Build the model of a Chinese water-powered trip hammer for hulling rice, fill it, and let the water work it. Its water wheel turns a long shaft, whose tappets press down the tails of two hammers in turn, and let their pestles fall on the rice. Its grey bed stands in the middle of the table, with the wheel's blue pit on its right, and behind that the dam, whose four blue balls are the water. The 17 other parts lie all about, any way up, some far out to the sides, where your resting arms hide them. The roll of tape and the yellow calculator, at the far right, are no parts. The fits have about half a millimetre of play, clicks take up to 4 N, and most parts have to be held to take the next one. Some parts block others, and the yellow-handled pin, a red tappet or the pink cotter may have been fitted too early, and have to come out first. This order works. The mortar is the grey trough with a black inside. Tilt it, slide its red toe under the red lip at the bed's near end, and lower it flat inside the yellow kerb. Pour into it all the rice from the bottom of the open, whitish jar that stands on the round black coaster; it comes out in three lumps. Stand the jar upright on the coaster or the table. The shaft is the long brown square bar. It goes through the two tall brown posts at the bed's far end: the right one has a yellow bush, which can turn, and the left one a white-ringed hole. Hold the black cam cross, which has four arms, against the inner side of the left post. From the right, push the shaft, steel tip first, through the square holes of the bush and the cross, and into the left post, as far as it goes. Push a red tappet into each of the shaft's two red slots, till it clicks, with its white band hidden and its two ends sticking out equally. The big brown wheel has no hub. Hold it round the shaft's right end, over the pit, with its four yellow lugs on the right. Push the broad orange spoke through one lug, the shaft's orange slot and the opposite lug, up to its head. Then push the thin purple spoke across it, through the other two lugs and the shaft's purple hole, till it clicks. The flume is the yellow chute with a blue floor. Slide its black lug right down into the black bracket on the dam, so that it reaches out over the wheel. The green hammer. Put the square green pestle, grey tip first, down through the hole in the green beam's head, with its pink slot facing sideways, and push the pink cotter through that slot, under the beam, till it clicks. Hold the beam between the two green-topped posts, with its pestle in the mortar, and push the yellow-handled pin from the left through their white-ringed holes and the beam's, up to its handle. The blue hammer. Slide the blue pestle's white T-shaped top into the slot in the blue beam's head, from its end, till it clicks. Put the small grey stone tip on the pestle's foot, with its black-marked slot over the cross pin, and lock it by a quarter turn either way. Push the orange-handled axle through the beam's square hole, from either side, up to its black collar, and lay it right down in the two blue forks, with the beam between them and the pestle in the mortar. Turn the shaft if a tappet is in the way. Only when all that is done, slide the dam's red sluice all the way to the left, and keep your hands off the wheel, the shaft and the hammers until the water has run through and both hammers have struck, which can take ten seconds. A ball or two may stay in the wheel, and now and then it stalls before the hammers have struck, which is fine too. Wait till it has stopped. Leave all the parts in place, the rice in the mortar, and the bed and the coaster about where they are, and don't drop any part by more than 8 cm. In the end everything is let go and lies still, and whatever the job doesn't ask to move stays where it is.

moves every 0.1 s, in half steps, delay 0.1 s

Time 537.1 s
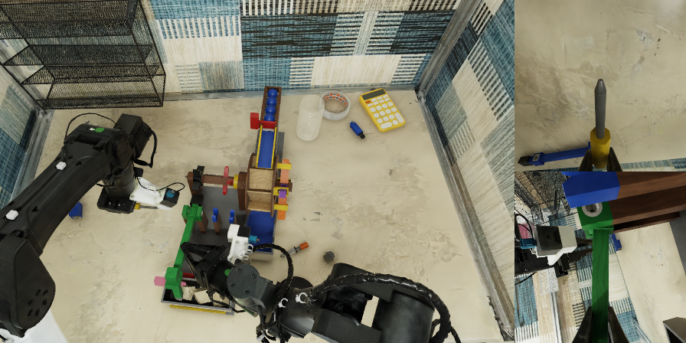C561 R461678305420515558498596473013 L424683330476597501489498401014

R499492504
R499492504
R499492502 L516500497504498500490
R500492500 L531498497507496498490
R501496492 L531500497507496498490
R502498488 L534498495507496498490
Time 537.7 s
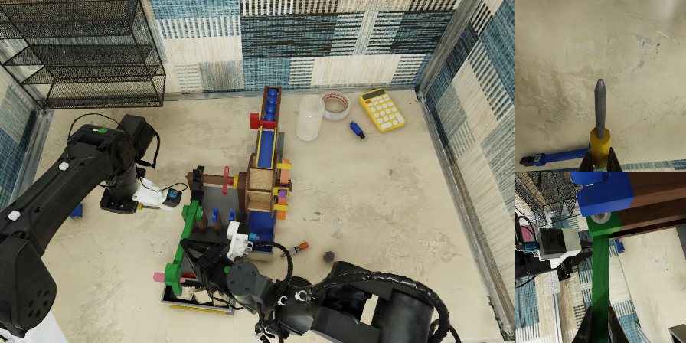C561 R460677307420514559497596474013 L426683330476597502488499401014

R504498489 L527498495507496498490
R504496489 L527498495507496498490
R506496489 L523498496505496498490
R505496491 L518498496505496498490
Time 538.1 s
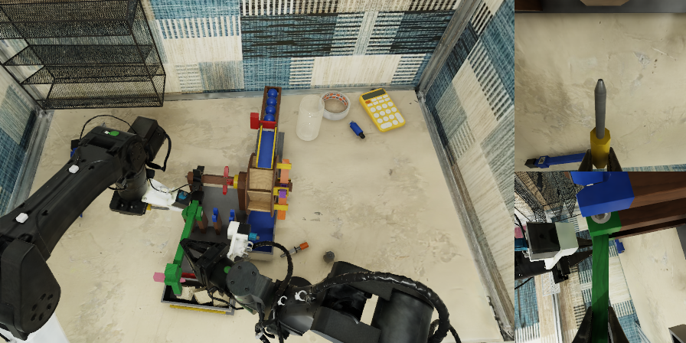C561 R460677307421514559497596474013 L430683330477597504488501401014

R505496491 L517498495
R505496491 L519498494504498500490
R505496491 L521498495
R505498491 L521498495505500498490
